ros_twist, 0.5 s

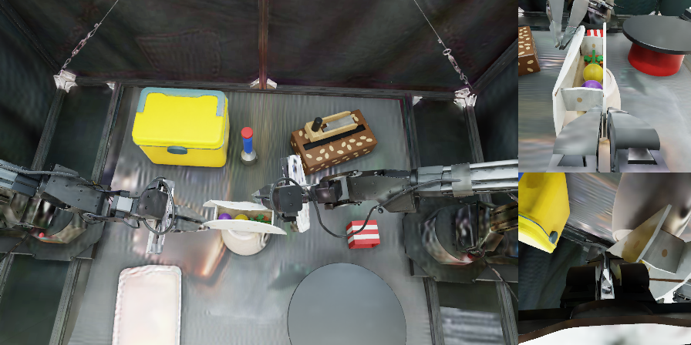R 41 -6 162, 3 85 -53, -91 -20 -36, 0. L -21 103 136, -3 -91 -40, -100 2 4, 3. Camera -189 -24 871, 37 2 -93, 6 -100 0

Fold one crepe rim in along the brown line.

right_twist: {linear: {x: -0.002, y: 0.013, z: 0.024}, angular: {x: -0.62, y: 0.13, z: -0.28}}
right_gripper: {position: 0.000}
left_twist: {linear: {x: -0.001, y: 0.001, z: -0.001}, angular: {x: 0.00, y: 0.01, z: 0.00}}
left_gripper: {position: 0.000}
